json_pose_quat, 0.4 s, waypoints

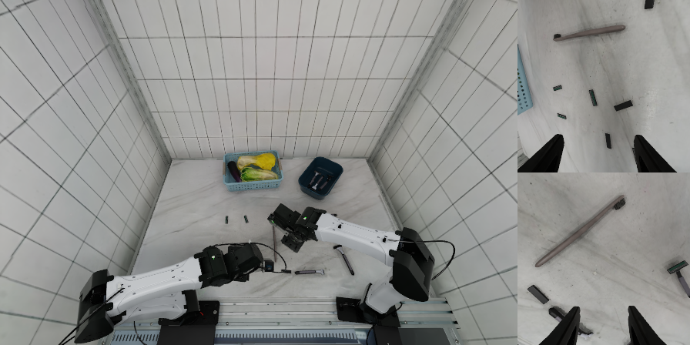R 226 -65 112, 30 -1 -95, 77 -58 25, 45. L 146 116 128, 49 -20 -85, -86 5 -51, 61. Camera -118 61 892, 65 0 -76, 0 -100 -1
{"right": {"position": [0.226, -0.065, 0.112], "rotation": [0.073, 0.879, 0.451, 0.135], "gripper": 0.045}, "left": {"position": [0.146, 0.116, 0.128], "rotation": [0.119, -0.643, 0.715, -0.248], "gripper": 0.061}}

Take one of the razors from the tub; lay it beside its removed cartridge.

{"right": {"position": [0.337, -0.067, 0.128], "rotation": [0.014, 0.969, 0.201, 0.146], "gripper": 0.046}, "left": {"position": [0.176, 0.064, 0.112], "rotation": [0.277, -0.432, 0.798, -0.315], "gripper": 0.062}}
